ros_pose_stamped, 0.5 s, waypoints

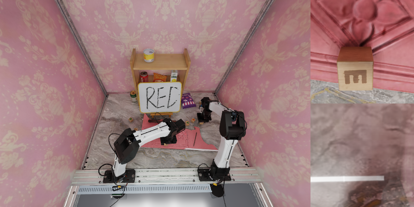R 381 -319 27, -1 0 -100, -4 -100 0, 28. L 188 -13 98, 1 -2 -100, 10 -100 2, 53. Camera -92 69 894, 62 0 -79, -1 -100 -1
right_pose: {position: {x: 0.3813, y: -0.3185, z: 0.0272}, orientation: {x: 1.000, y: -0.021, z: -0.004, w: 0.002}}
right_gripper: {position: 0.0283}
left_pose: {position: {x: 0.1877, y: -0.0135, z: 0.0983}, orientation: {x: 0.999, y: 0.049, z: 0.002, w: 0.010}}
left_gripper: {position: 0.0531}

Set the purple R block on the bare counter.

right_pose: {position: {x: 0.3830, y: -0.3196, z: 0.0150}, orientation: {x: 1.000, y: -0.023, z: -0.003, w: 0.002}}
right_gripper: {position: 0.0120}
left_pose: {position: {x: 0.1866, y: -0.0107, z: 0.0899}, orientation: {x: 0.999, y: 0.052, z: -0.002, w: -0.004}}
left_gripper: {position: 0.0538}
